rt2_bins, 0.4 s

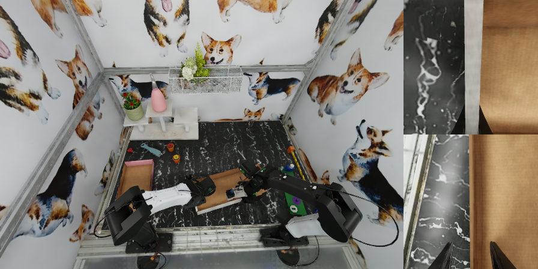R 159 -116 58, -13 40 -91, 97 23 -4, 43. L 172 103 36, 23 1 -97, 23 -97 5, 8. Camera -121 78 895, 65 -3 -76, -4 -100 0

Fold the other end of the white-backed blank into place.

0 133 97 124 127 126 127 134 128 128 129 128 128 128 255
